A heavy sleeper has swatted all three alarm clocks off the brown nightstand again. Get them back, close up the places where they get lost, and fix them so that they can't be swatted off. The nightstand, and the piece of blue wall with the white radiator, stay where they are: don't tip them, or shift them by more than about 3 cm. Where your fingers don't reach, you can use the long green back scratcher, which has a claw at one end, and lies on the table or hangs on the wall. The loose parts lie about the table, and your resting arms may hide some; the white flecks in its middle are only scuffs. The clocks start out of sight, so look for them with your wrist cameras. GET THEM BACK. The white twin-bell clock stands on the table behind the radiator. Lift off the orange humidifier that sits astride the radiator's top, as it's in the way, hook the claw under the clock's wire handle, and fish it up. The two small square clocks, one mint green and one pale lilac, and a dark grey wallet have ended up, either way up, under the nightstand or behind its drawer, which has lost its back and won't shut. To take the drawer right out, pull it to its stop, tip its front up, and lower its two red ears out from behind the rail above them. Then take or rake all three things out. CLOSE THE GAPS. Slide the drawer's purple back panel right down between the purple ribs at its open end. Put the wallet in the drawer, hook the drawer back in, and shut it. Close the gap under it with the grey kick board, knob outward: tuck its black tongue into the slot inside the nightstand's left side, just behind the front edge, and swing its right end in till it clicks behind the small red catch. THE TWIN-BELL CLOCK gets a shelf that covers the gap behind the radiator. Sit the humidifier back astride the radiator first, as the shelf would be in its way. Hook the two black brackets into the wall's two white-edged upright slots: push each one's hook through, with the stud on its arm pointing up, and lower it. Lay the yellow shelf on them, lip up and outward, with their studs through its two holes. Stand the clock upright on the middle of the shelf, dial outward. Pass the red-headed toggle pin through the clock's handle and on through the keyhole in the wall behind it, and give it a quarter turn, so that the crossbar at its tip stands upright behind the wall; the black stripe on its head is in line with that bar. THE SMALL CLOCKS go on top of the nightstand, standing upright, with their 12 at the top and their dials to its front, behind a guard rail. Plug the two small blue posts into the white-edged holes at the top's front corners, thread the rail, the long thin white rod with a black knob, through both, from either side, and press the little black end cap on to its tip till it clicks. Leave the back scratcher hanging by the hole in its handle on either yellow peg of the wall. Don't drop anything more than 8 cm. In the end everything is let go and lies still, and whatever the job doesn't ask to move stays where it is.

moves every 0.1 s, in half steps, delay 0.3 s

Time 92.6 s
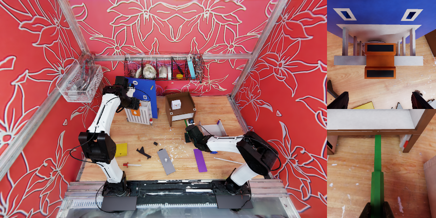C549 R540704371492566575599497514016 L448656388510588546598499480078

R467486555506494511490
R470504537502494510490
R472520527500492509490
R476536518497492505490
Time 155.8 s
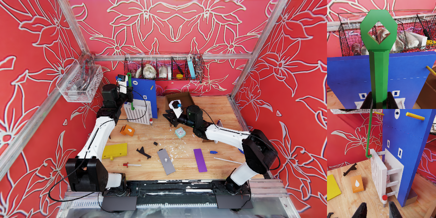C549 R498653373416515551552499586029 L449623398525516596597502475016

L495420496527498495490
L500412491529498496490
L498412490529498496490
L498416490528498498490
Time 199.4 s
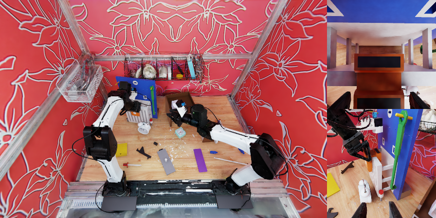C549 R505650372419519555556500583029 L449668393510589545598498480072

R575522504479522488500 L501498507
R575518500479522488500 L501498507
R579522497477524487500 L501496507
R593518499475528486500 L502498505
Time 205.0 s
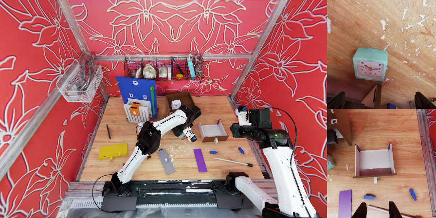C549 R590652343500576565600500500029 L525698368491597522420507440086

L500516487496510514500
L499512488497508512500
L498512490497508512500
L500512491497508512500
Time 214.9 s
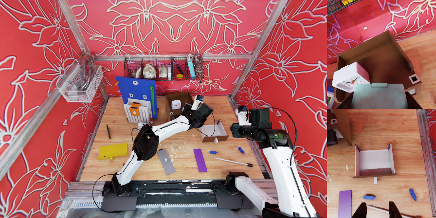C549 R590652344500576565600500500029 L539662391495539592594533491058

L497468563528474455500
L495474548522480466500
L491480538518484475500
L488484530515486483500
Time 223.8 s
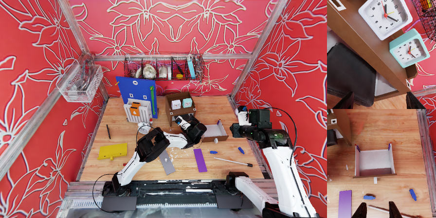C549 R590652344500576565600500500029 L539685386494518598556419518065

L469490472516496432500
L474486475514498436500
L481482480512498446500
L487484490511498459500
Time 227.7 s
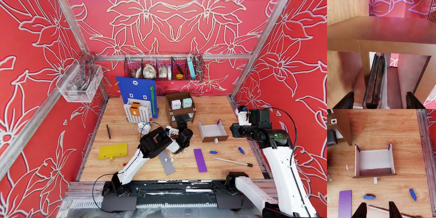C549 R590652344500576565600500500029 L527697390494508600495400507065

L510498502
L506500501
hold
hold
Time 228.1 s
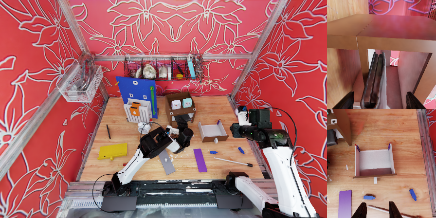C549 R590652344500576565600500500029 L528696390495508600496400508065

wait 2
L501500498502500501492
L501500498502500501492
L501498498500500500484
L501494498501502498484
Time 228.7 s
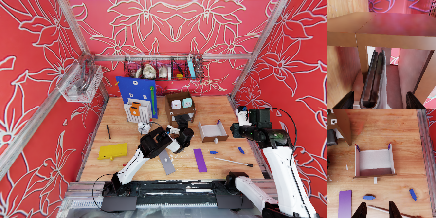C549 R590652344500576565600500500029 L528696390496508600496400508063

L500494500501500498484
L500492500501500498484
L500492500501500498484
L500494500501500498484
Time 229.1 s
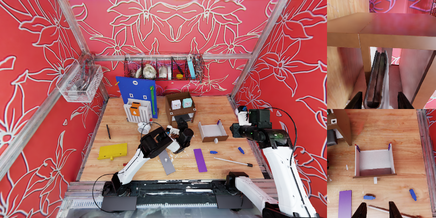C549 R590652344500576565600500500029 L528697390496508600497400508041

L500494500501500498484
L500494500501500498486
L500494500501500498487
L500494500501500498492
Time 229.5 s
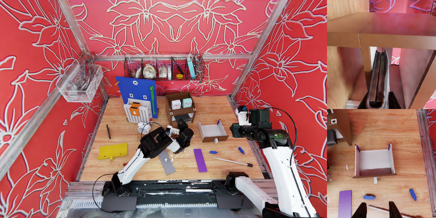C549 R590652344500576565600500500029 L528697390496508600497400508021

L500494500501500498492
L500494500501500498492
L500494500
L500494500
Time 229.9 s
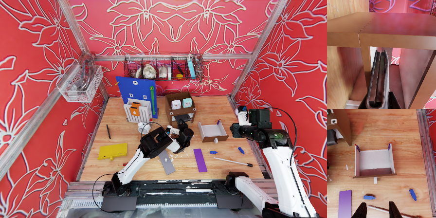C549 R590652344500576565600500500029 L528697390496508600497400508020

L498494499
L500494500
L500496500
L500496500
L500496500
L500496500
L500496500
L500496500
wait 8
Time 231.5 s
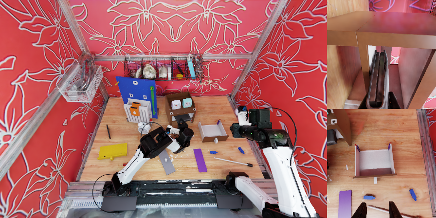C549 R590652344500576565600500500029 L529697390496508600496400508020

R486498507499492502511 L499496469500496500490
R473496511497484501511 L499492440500492500490
R471494511497484501507 L497490441500490500490
R465490514499480502500 L514492433499498502490
R465486514501480503500 L518500433497502505490
R463484513501478503500 L522508431496506509490
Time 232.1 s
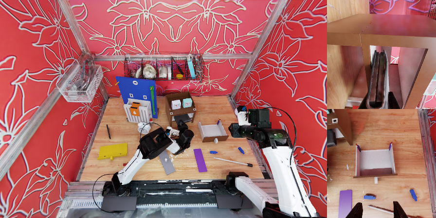C549 R589653344499577564600500502040 L528696386496508600496400508020

R448482517500470504511 L498484444494512513490
R433482521498462504511 L477458456492518516490
R431482521497462505506 L464444474492516516490
R423484519497460505512 L468430489494522517490
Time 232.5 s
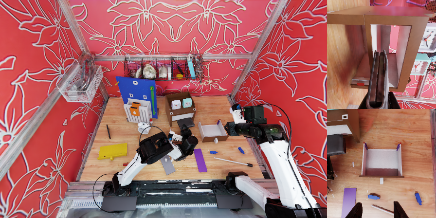C549 R584654347493579561599501510043 L533695375500509600498400509020

R417484516497458505512 L472438494492530523490
R428484513497462505507 L475466497492528527490
R424484511497460505512 L477468492492532527490
R416486509497458507512 L482470487491536529490
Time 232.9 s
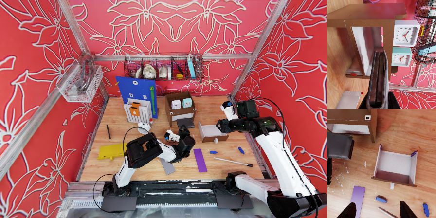C549 R574653350481581556596503528059 L528683369510512599502401512019

R423488504497462505506 L484484488492532527490
R419490499497462507512 L483478485494534526490
R415490498497460507511 L482482478494536526490
R421488498497462507506 L482496478494532526490
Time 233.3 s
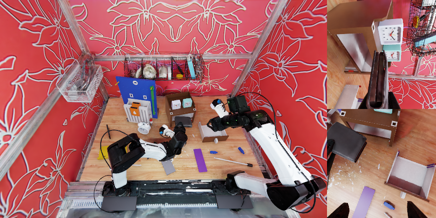C549 R563652353470582549589506546073 L523673367524516596512402514019

R418492497497460507509 L480488473496534522490
R414494491497460507509 L480490468498538523490
R419492489497462507505 L480498471498534523490
R416492487497462507500 L481496465499536522490
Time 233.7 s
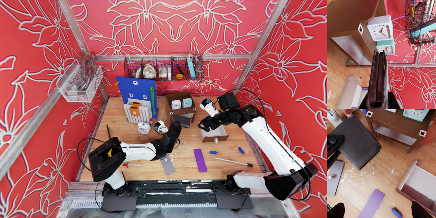C549 R551653353460582540579509560086 L518666363537519591520403513019

R418492486496462509500 L485500462499536522490
R418492481496462509500 L483506461499534522490
R441492484498472508500 L492508474499526517490
R452492484499476506500 L493508481500520513490
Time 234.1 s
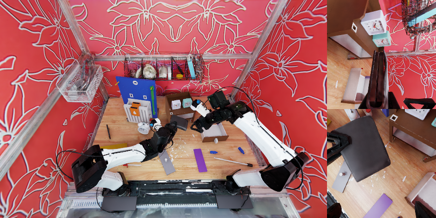C549 R539653352453583530568512573092 L514662358550522584527404509019

R457492484499480506500 L494512484501516512490
R453492487499480506500 L489508486502512510490
R458494487497482505500 L489498490504510506490
R463492489497484505500 L492496494505508504490
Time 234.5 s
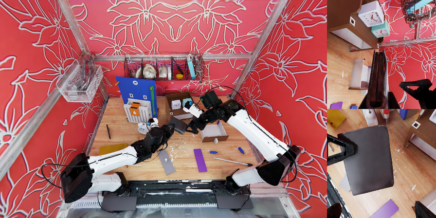C549 R531654350448583522558515580092 L511660353559525577532406506019

R467492491499484506500 L493498497505506504490
R468492489499484506500 L495502497504506506490
R468494487497486505500 L495500497503506504490
R468492489497486505500 L494498499503506504490
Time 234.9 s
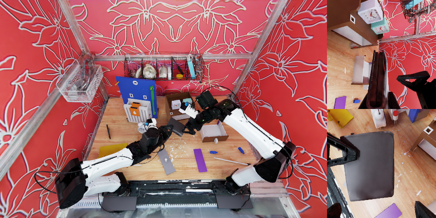C549 R527655349446582518552516584092 L508659350562524574533406503019

R473492492499488506500 L496500500503504504490
R481492493500490504500 L500502504
R486492493500492504500 L502506505
R486492493500492504500 L503508508
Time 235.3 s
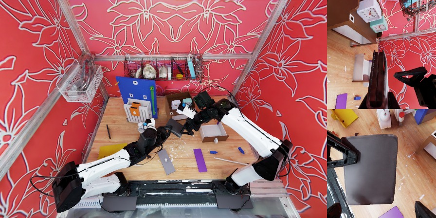C549 R524655348445582515549517586092 L507658349564524573533406502019

R486492493498492504500 L503508508
R486492493498494504500 L503506508
R489492495498494504500 L503506508
R494496493 L504504506
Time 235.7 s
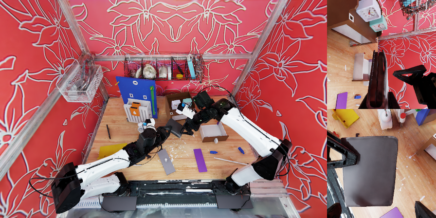C549 R523655348445582515548517586092 L507658349565524572534406501019

R498498495 L503500504
R501502498 L504494502
L502492501
L502494501
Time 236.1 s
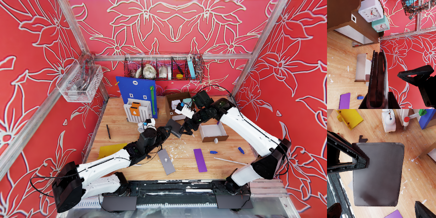C549 R521654348443581513545518587092 L507659349564526572536407501019

L502496501
hold
hold
hold
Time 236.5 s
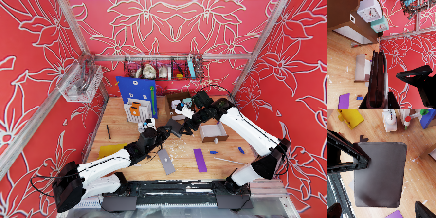C549 R521654348443581512545518588092 L507659349564525573535406500019

R489514506503504499500
R480524510504506500500
R474532514504508500500
R476540518503510499500
R481536522503510499500
R486528520503510499500
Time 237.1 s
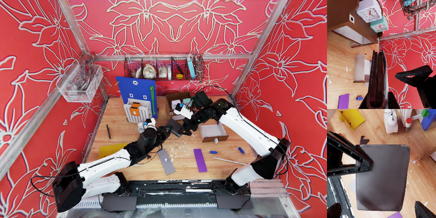C549 R519655347442581513544518588092 L507659350564524573535406500019

R491526514503508499500
R494526508501506498500
R496530505
R494530504497504496500
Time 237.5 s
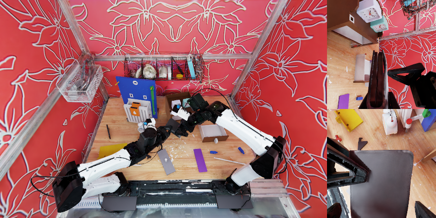C549 R516658349442580514545517587092 L507659350564524573535406500019

R495532502498504495500
R496528503498504495500
R498524504
R502520505
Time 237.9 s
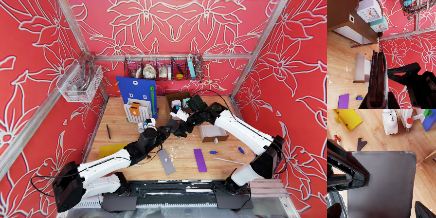C549 R515660349442580514545517587092 L507659350564524573535406500019

R502518505
R503518504
R503518504
R503514504
R501508503
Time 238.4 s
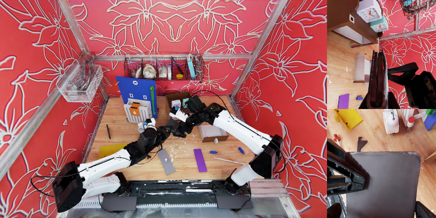C549 R515661349443581513545517588092 L507659350564524573535406500019

hold
hold
hold
hold
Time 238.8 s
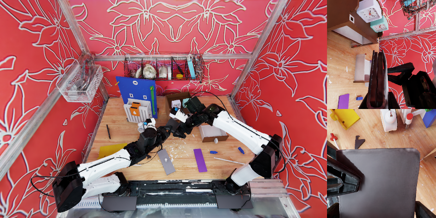C549 R515663349444582514547517587092 L507659350564524573535406500019

hold
R501500498500500500494
R501500498500498500494
R500500500500500500488
R500498500499500502488
R500498500499500502488
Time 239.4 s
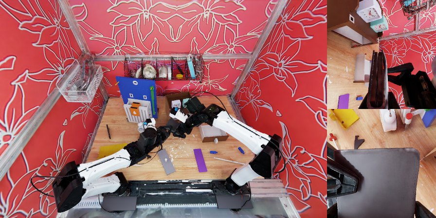C549 R515664349444582515547517586089 L507659350564524573535406500019

R502498501500500500488
R502498501500500500488
R500498500500500500488
R500498500500500500494
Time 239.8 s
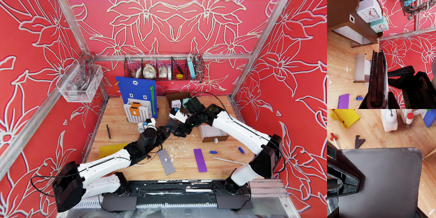C549 R515664349444582514547517587074 L507659350564524573535406500019

R500498500500500500494
R502498501500500500494
R500498500500500500504
hold
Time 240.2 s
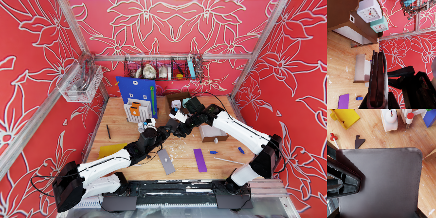C549 R515664349444582514547517587074 L507659350564525573535406500019

hold
L500498500500500500522
L500498500500500500522
L498500499500500500515
L498510499
R499496502 L496512498
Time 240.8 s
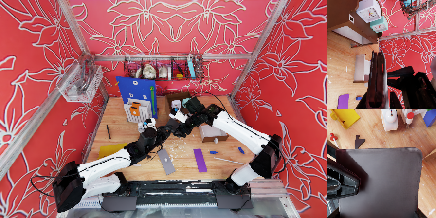C549 R515664349444582514547517587074 L507658350564524573535406500032

R498496504 L496512498
R499496502 L486506482501502498500
R499496502 L477502469504502495500
R499496502 L471500462505504494500
R499496502 L480500473504502495500
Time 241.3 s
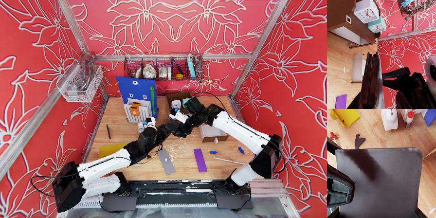C549 R515664348445582514547518586074 L507657350565523573534406500039

R499496502 L486506478504502497500
R499496502 L489510481501502498500
L485510480501502498500
L486506482504502497500
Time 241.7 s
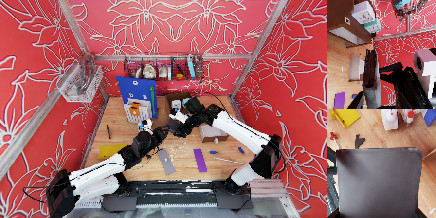C549 R515664348444582514547518586074 L503655345566517573530405496039

L488510483
L490514484500502500500
L491512482500504500500
L492516485
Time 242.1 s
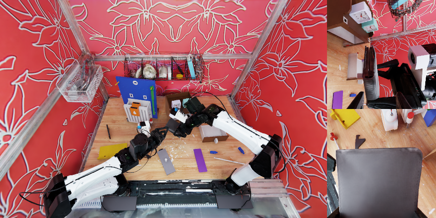C549 R515664349444582514547517587074 L501653343567514573527404494039

L496520489
L501524494
L502526496497502505500
L502528496497502505500
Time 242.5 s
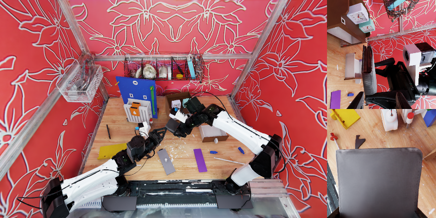C549 R515664349444582514547517587074 L499652341568510573524403491039

L503526495497502505500
L504514497
L504504497
hold
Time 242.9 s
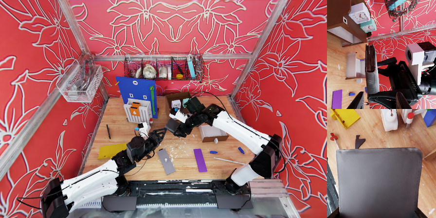C549 R515663349444582514547517587074 L499654341568511573525403492039

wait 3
R519512520499510497500 L493506510502496505500
R539524540499522493500 L486512520504494511500
R554536554498530490500 L480516528505490513500
R564548557497534488500 L476518533506490516500
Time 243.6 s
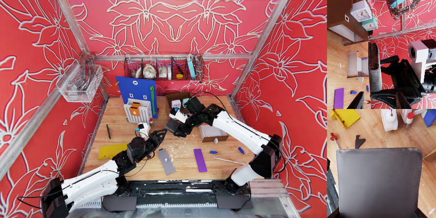C549 R515663349444582514547517587074 L499655340568512572525404492039

R568558554493536486500 L476518533508490517500
R567560549494536484500 L477516531508490517500
R569558546493536486500 L468522540510488522500
R574558541493534486500 L457526548511486527500
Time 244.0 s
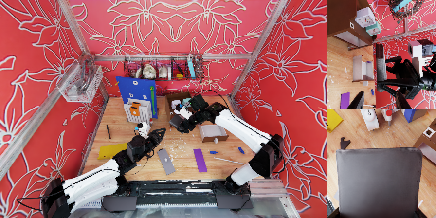C549 R523666357449583522559515579074 L497657344565514575531405491039

R572556536491532487500 L453528553511484529500
R576556531492534485500 L449530551510484531500
R578558528492534485500 L446530550510484531500
R576556522491532487500 L444528549510486531500
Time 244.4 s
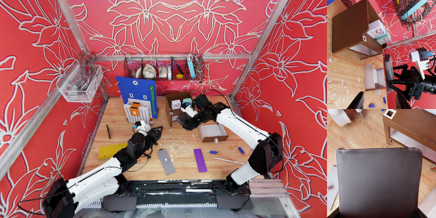C549 R534672365459587528573513567074 L491662350557520580543410491039

R578556521491534487500 L440530547509486533500
R580556518491534487500 L437532545506486534500
R578556512491532487500 L436532543507486532500
R582556510491532487500 L433532539504486533500
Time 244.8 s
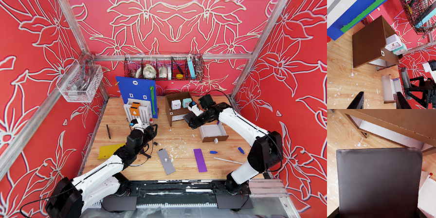C549 R546677371469589532584510554074 L483667358546526585558419494039

R581554507491532487500 L429532538504488533500
R582554503489534486500 L428530537502488534500
R582554499489534486500 L423532532500488533500
R582554494489532486500 L423534528500488533500
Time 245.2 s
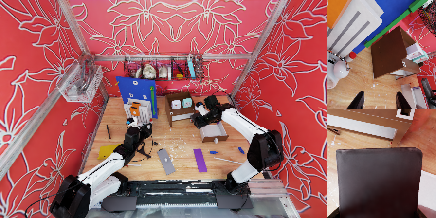C549 R558683374479592534592507539074 L472674365534532588571429498039

R584554491488532488500 L420536524498488532500
R561544489489524490500 L446524517500492524500
R556542484489522490500 L443522513498494523500
R555544477488522492500 L437522512497494525500
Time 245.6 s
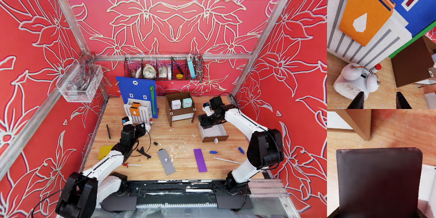C549 R570688376489594533597503524074 L460680370521538590581442506039

R566550473486524491500 L416532514495488529500
R554546474486520493500 L438528509495492524500
R532534480490512493500 L438528504493494523500
R513526482491506496500 L433526502493494523500
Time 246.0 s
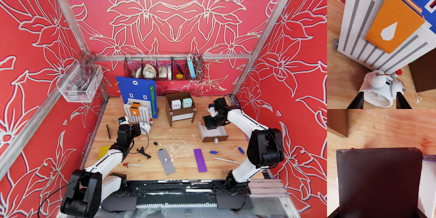C549 R579692376495595532599501513074 L450685372512542590587452511039

R506522483493504497500 L418532501492490527500
R504522482493504497500 L438528500492494521500
R504522482493504497500 L440526496492494521500
R505522480493504497500 L434526491492494521500
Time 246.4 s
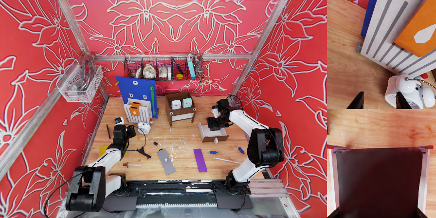C549 R584694375498595530600500507074 L439690372502547588591464518039

R504518482492502498500 L419532489489492524500
R502510490 L436528490492494518500
R500504496 L441526485489496519500
R500504496 L438526482489496519500
